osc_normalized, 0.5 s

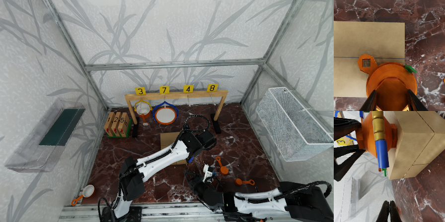R 162 -28 129, 79 58 -22, -17 -13 -98, 0. L 280 -41 171, 49 4 -87, 10 -100 1, 42. Camera -54 50 869, 65 1 -76, -2 -100 -3

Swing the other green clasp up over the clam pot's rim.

[0.043, 0.181, -0.079, 0.004, -0.009, -0.083, 1.00, -0.006, -0.004, -0.012, 0.000, 0.013, -0.019, 1.00]
